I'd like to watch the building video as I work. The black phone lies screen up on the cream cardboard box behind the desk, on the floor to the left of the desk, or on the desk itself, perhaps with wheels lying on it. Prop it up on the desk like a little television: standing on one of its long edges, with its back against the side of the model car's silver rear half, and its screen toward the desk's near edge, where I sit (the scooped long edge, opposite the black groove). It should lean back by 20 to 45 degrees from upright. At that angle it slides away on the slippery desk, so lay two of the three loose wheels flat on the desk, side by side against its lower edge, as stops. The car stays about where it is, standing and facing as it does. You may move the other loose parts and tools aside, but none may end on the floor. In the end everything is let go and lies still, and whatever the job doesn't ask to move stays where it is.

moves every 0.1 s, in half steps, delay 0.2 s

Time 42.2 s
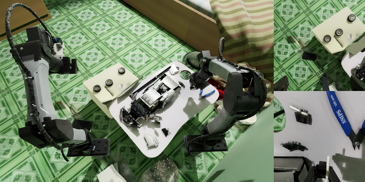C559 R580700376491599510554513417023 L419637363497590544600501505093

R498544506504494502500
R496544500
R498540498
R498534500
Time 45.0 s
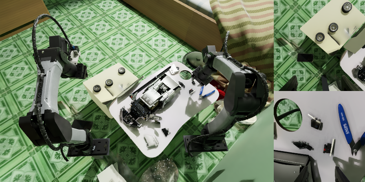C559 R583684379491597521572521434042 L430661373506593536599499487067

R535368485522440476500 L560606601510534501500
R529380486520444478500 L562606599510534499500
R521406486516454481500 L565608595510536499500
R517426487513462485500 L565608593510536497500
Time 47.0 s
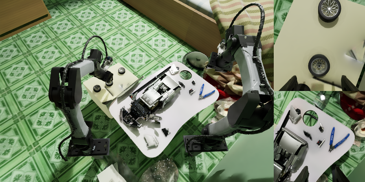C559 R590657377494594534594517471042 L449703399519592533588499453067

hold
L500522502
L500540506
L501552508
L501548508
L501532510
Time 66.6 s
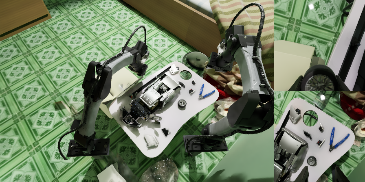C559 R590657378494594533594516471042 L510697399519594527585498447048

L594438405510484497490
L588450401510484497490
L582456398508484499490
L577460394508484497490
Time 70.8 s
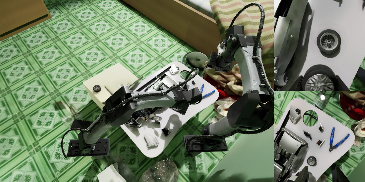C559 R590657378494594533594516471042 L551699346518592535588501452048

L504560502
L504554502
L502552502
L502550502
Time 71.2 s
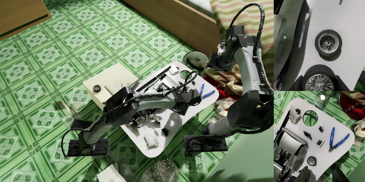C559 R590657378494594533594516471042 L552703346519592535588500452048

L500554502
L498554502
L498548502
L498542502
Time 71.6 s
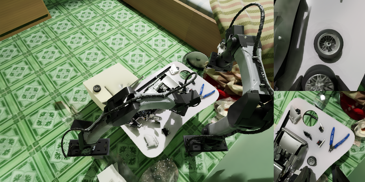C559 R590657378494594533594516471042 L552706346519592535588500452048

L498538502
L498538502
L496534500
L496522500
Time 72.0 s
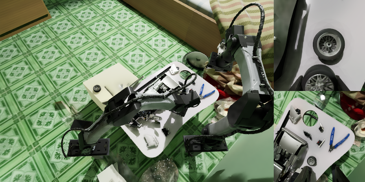C559 R590657378494594533594517471042 L553708346519592535588500452048

L500506502
hold
hold
R500500500500500500495 L502500502500500500519
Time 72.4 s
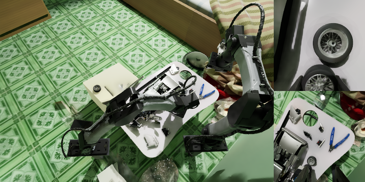C559 R590657378494594533594517471042 L552711346518592534588501452048

R500500500500500500495 L502500502500500500519
L502498502500500500517
hold
R470498498498490506500 L500464498
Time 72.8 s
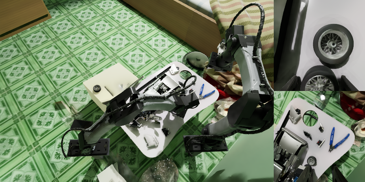C559 R590657378494594533594516471038 L552711347518592534588501452065

R440496495495480510500 L500430498
R396494492493468517500 L488380497498492500500
R361490487490456525500 L476340498496482498500
R343488481488452529500 L432328497494466496500
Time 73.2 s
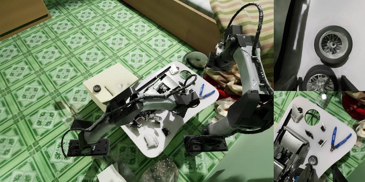C559 R584657378489594532596518478038 L552707347517593534588501452065

R339488479485450531500 L394326496491454491500
R339488477484450531500 L348362494489446493500
R339488475483452533500 L324406492488442495500
R340488473483452533500 L312454489486444497500
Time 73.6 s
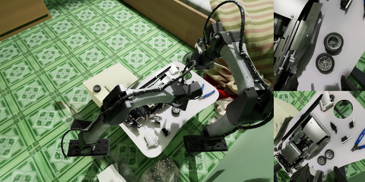C559 R559655377470593523595530503038 L543685348515593534594497467066

R340486471483452533500 L318476490486446495500
R356484474484456529500 L328478490489448491500
R374486476484460527500 L336472495491450487500
R404488476486466521500 L342470495493450485500
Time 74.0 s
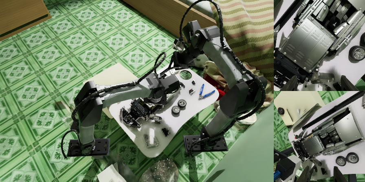C559 R535654376453588507587544524038 L512682347504596529600498494066

R426490476489472517500 L342474493495452486500
R454492476491480513500 L342480491493454487500
R474492480493488509500 L339486487493454489500
R487494483494492506500 L337490485491456491500
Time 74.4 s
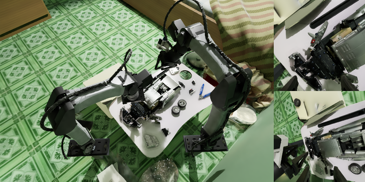C559 R522653375446584497579552533038 L483679349502596527597492524066

R491496485494494504500 L335494481489458493500
R491496485496494504500 L339512477486460495500
R491498485496494504500 L345528476486462495500
R493500487496494502500 L362560473484464495500
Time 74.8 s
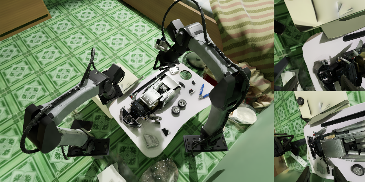C559 R521652374445583496578553534038 L459679350499597524587489549066

R495500492 L376580476487466493500
R498500496 L401602486491468491500
L416614497495470492500
L427624508499470492500
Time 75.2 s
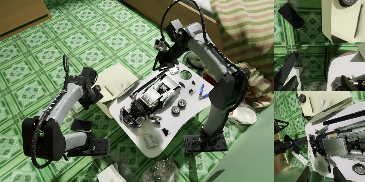C559 R520652373444583493576554534038 L435692345496599512570494572066

L428628516502468494500
L426628524506466496500
L423626530508466497500
L419626534508464499500
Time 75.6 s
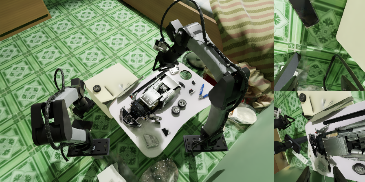C559 R520652372444583493576554534038 L423715342499600501553499585066

L415626535510462501500
L415626535510462503500
L411626539510462503500
L412610543510464505500
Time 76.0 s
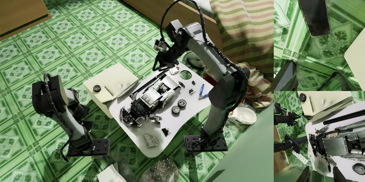C559 R520652373444583493576554535038 L411738341503600496533503594066

L418598542509466507500
L445574532507476507500
L468560520506484504500
L487532509502490502500
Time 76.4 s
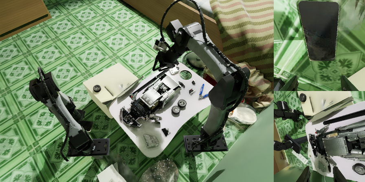C559 R520652373444583493576554535038 L399757345502600498516501599066

L494512506502492502500
L496498504502494502500
L498496500
L500496496
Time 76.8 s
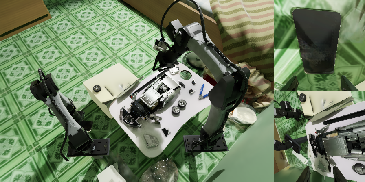C559 R520652373444583493576554535038 L398762346502600500515500599066

L502496494496494498500
L504496494
L502496496
L502496498
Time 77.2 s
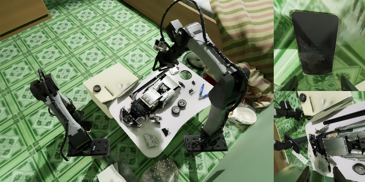C559 R520652373444583493576554535038 L397762347501600500513500599066

L500496500
L500496502
L498496504
L498496504
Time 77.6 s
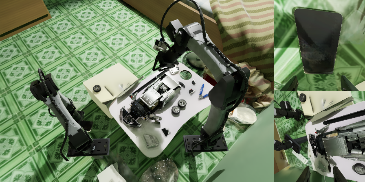C559 R520652373444583493576554535038 L398762346502600499512501599066

L498496504
L498496504
L498496504
L498496504
L498498504
hold
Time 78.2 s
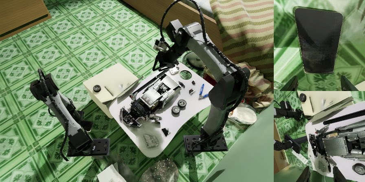C559 R520652373444583493576554535038 L398761346502600499512501599066

hold
hold
L498504500500502500528
L498508500500502502528
L496514500502502502515
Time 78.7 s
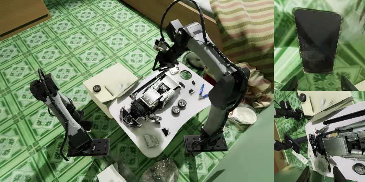C559 R520652373444583493576554535038 L398761346502600499512501599085

L496520498
L498526496
L501530492
L503536486
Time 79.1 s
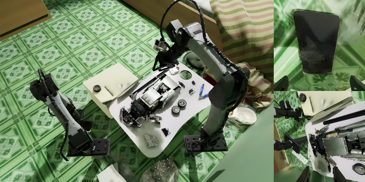C559 R521652373444583493576554535038 L397762347501600501512499599092

L503536486496504498500
L503536486496504498500
L503536486
L503534486
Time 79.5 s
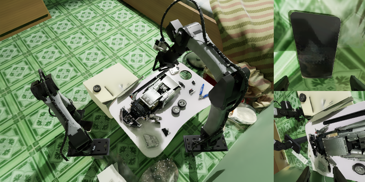C559 R521652373444583493576554535038 L397764347501600500512500599092

L505536484
L505536486
L505536486
L507536487
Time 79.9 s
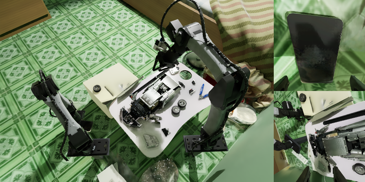C559 R521652373444583493576554535038 L396767347501600500512500599092

L507536485
L507536485
L507536485
L507534485
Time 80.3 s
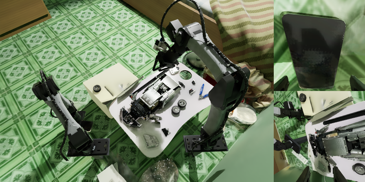C559 R521652373444583493576554535038 L396771347501600500512500599092

L507534485
L507534483
L507536483
L507536483
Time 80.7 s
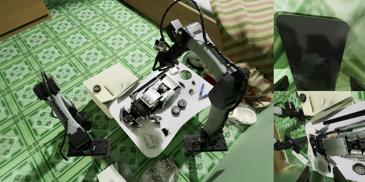C559 R520652373444583493576554535038 L396773347501600501512499599092

L509532483
L509526483
L509520483
L509520483
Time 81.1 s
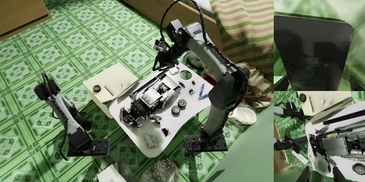C559 R520652373444583493576554535038 L396775347501600501512499599092

L509518483496504498500
L509520483496504498500
L509516483
L505510488
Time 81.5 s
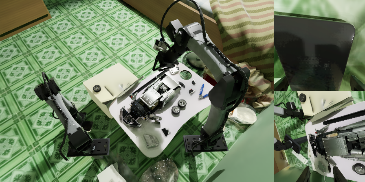C559 R520652373444583493576554535038 L396776347501600500513500599092

L500500500500500500500
hold
L500498500
L500496500
L502494500
L502492500
L502490502
L502490502
L500488504
L500486506
L499486508
L499486508502500502460
L497486508502500502460
L497486508502500500460
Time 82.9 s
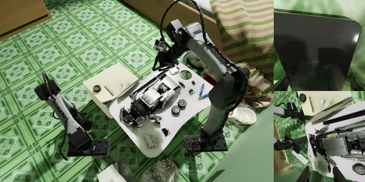C559 R520652373444583493576554535037 L396776346501600500513500599077

L495486510502498502460
L495486510502500502460
R475504482492494501500 L497454510
R451508464484488503500 L500424506504502500490
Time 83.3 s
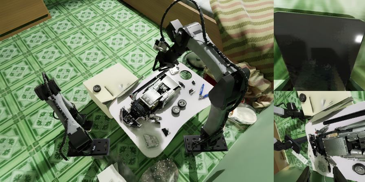C559 R520652373444583493576554535037 L396776346501600500513500599077

R413516435471480506500 L514382503508510497490
R388528415457474507500 L530360498513516491490
R377534402449472506500 L549352490515526483490
R378530400445472506500 L561352489518532479490
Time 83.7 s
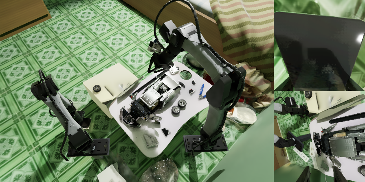C559 R509653366444581483572558538037 L397759347500600504515496599077

R395530407452480504500 L567352487520536476490
R412532417457484505500 L576352482518538473490
R441536435468492501500 L580354476516540471490
R453538454478498502500 L582354472516540471490
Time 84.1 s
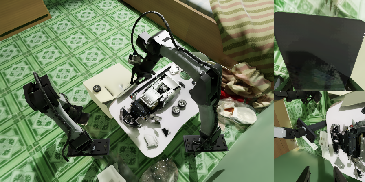C559 R491658352446574459565567536037 L404733347506599516529483594077

R474534474484502501500 L591358467515540469490
R485526487488502499500 L597356466515542467490
R493510493492502501500 L611362471517544465490
R496506494494500502500 L627366472521544466490
